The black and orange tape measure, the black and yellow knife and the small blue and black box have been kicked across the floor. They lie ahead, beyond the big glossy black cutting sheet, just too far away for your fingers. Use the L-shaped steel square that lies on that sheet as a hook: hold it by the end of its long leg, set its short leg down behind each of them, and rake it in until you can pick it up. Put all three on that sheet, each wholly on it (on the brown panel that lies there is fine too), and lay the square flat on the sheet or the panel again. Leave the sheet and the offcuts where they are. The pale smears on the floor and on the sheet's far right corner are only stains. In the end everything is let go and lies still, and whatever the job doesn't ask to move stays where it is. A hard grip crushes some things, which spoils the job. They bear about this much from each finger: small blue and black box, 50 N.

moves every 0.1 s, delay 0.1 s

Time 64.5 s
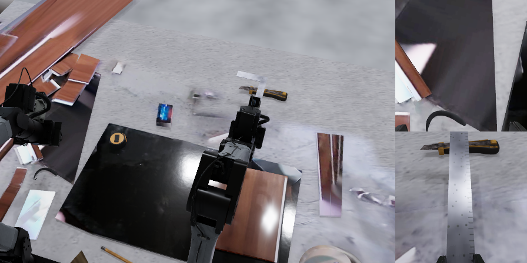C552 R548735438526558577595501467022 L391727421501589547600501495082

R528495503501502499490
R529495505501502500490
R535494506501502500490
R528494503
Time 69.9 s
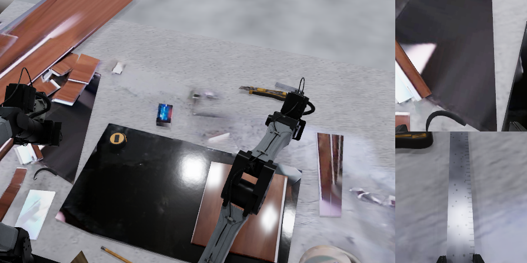C552 R577749450525575561591503459022 L391727421501589547600501495082

R476489492495500502490
R471489485496500502490
R469490479498501501490
R469491474499504501490
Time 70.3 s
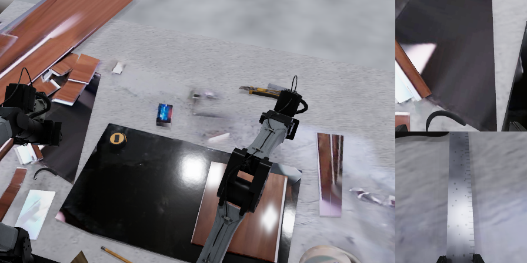C552 R569748448523578558592502461022 L391727421501589547600501495082

R468492473499505501490
R464491473499507501490
R463492472500508501490
R461491471499510501490
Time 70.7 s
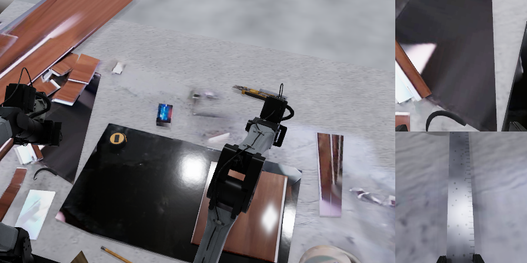C552 R558748441524579557591502458022 L391727421501589547600501495082

R462490470499512501490
R474490477499511500490
R475491477500512500490
R474491475500513500490
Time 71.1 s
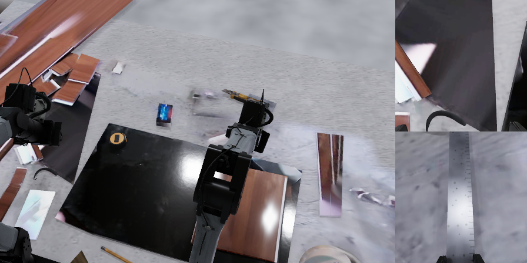C552 R546748435527580554588503453022 L391727421501589547600501495082

R479491476500511500490
R476491476500512500490
R474491474500513500490
R479491477500512500490
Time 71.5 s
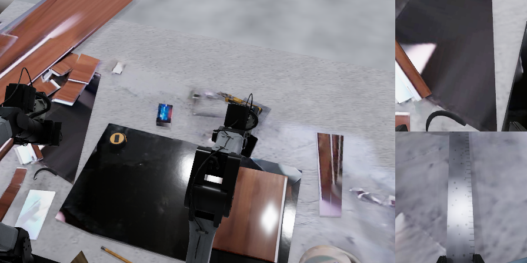C552 R537747430530581551584503446022 L391727421501589547600501495082

R476491476500512500490
R474492473499513500490
R480492475499512499490
R477493476500512499490
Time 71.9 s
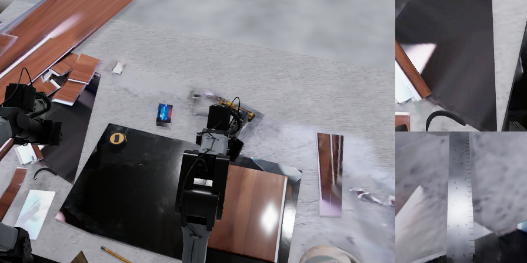C552 R526746426532582547580503440022 L391727421501589547600501495082

R475494474500514499490
R481493475500513498490
R478494475501513499490
R477494473501514499490
